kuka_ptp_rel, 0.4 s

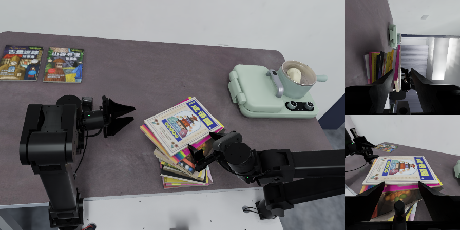R joints 78 52 29 -13 44 26, 171 -72 169, 80 43 -42, 47 -88 -1, 87. L joints -1 92 23 67 78 -89, 274 136 167, 21 -98 0, 3 0 100, 45. Camera -251 201 839, 60 -23 -77, -14 -97 18

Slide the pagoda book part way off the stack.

R: PTP_REL {A1 0.07, A2 1.37, A3 0.54, A4 0.44, A5 0.75, A6 0.70}
R: GRIP(87.6)
L: PTP_REL {A1 0.00, A2 0.00, A3 0.01, A4 0.00, A5 0.03, A6 0.05}
L: GRIP(44.6)
